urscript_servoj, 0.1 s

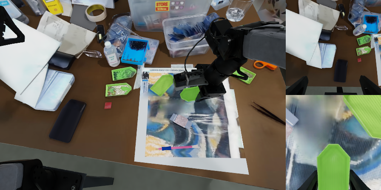R joints 24 120 85 -53 -19 -85, 338 -97 14, -11 31 -94, 95 32 0, 50. L joints 12 77 99 -85 6 11, 275 356 294, 44 0 -90, 1 -100 0, 92. Camera 60 -5 540, 42 14 -90, 16 -98 -8
servoj([0.4127, 2.0894, 1.4884, -0.9301, -0.3276, -1.4854]) # right
rq_move(115) # right
servoj([0.2116, 1.3488, 1.7245, -1.4835, 0.1028, 0.1846]) # left
rq_move(0) # left

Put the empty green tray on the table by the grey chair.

servoj([0.4169, 2.0355, 1.5265, -1.0205, -0.3287, -1.4707]) # right
rq_move(135) # right
